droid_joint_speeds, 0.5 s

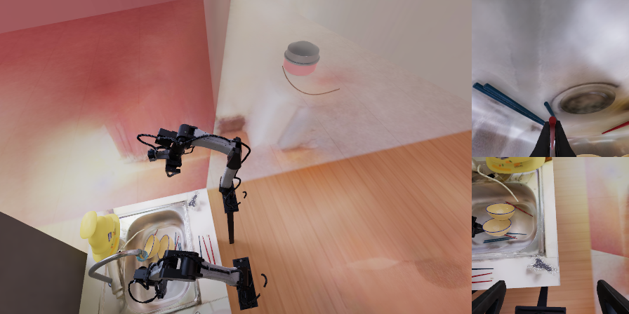R joints -13 78 99 -84 -7 -12, 277 -273 465, 47 1 -88, 1 -100 0, 93. L joints -12 137 80 -33 21 -86, 371 86 50, -8 -35 -93, 96 -27 1, 6. Camera 69 383 1334, -11 -60 -79, -98 18 0

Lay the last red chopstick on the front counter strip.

[0.00, 0.00, 0.00, 0.00, 0.00, 0.00, 0.00, 0.05, -0.40, -0.13, -0.29, 0.08, -0.01, 1.00]
